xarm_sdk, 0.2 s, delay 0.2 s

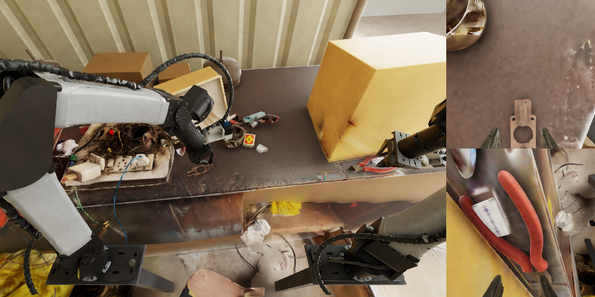R 277 -486 54, 27 9 -96, -94 26 -24, 33. L 288 57 54, 12 -31 -94, -92 -38 1, 37. Camera -79 4 557, 62 0 -78, 0 -100 0
right.set_servo_cartesian([276.9, -485.6, 53.7, -165.8, 9.2, -103.1])
right.set_gripper_position(304)
left.set_servo_cartesian([287.6, 56.7, 53.8, 179.6, -19.4, -67.3])
left.set_gripper_position(341)

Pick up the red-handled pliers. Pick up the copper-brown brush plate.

right.set_servo_cartesian([274.6, -483.4, 51.8, -166.9, 10.0, -103.5])
right.set_gripper_position(292)
left.set_servo_cartesian([287.6, 56.7, 53.8, 179.7, -19.3, -67.2])
left.set_gripper_position(342)
